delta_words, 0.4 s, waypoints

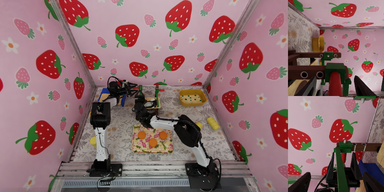R -30 663 553, -1 3 100, 3 100 -3, 90. L -67 691 657, 95 0 31, 0 -100 0, 66. Camera 893, 0 77 64, 100 0 0

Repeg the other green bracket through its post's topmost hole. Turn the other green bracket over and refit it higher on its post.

R near 20 tipaway 0 open 1 L left 20 near 5 tipaway 0 close 2
